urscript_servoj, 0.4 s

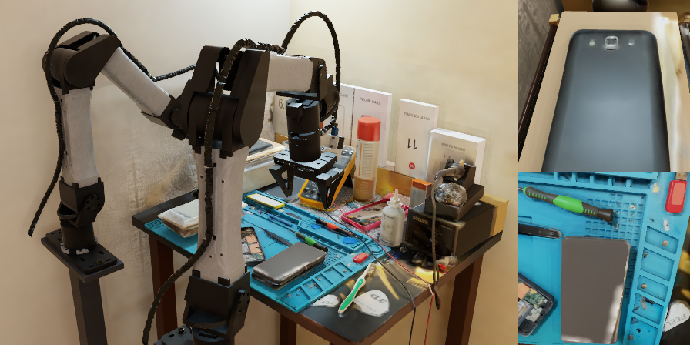R joints 20 95 83 -71 1 10, 308 -119 151, 14 3 -99, 17 -98 0, 85. L joints 5 92 46 11 -3 2, 438 274 109, 81 12 -57, 10 -99 -6, 87. Camera -397 -781 592, 61 70 -38, 75 -66 0
servoj([0.3569, 1.6502, 1.4512, -1.2310, 0.0241, 0.1800]) # right
rq_move(23) # right
servoj([0.0802, 1.6068, 0.8001, 0.1976, -0.0503, 0.0339]) # left
rq_move(17) # left

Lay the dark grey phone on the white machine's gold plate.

rq_move(25) # right
servoj([0.1021, 1.3445, 1.0086, -0.4406, 0.0334, 0.0630]) # left
rq_move(15) # left
